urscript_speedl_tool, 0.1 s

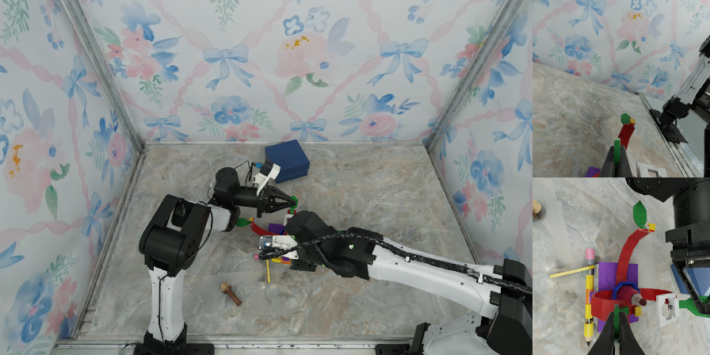R 55 716 351, -40 77 49, 14 -48 87, 3. L 69 701 470, 99 -3 -16, -16 -39 -91, 3. Camera 881, 0 78 62, 100 0 0

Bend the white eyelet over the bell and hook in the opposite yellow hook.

speedl(in_tool([0.000, 0.000, 0.000, 0.00, 0.00, 0.04]), a=5) # right
rq_move(255) # right
speedl(in_tool([-0.001, 0.002, 0.004, 0.00, 0.00, 0.00]), a=5) # left
rq_move(255) # left
